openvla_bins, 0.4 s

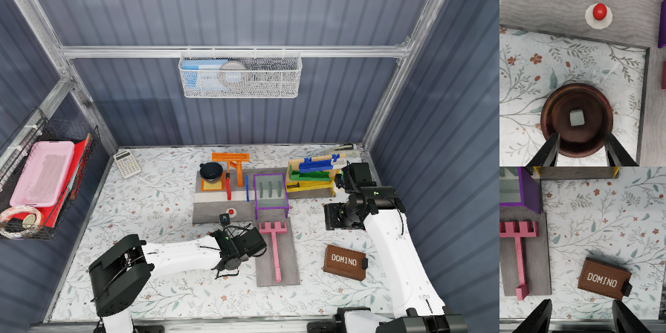R 253 156 782, 0 36 93, 100 -2 1, 56. L -64 270 895, -9 16 98, 98 -16 11, 41. Camera 925, -1 -63 -78

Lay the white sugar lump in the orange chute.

128 128 128 128 128 128 164 129 129 132 127 120 120 114
